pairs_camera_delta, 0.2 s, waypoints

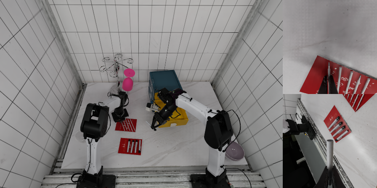R 69 186 807, -59 76 28, 51 8 86, 9. L -141 191 1001, -1 66 75, 92 -29 26, 2. Camera 906, 1 -64 -77

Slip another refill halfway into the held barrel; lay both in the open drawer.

R: rotation rx=+0.1 ry=+0.0 rz=+0.1 grip=-9 | L: position x=+3 y=-15 z=-14 rotation rx=+2.7 ry=+0.2 rz=-1.2 grip=-2
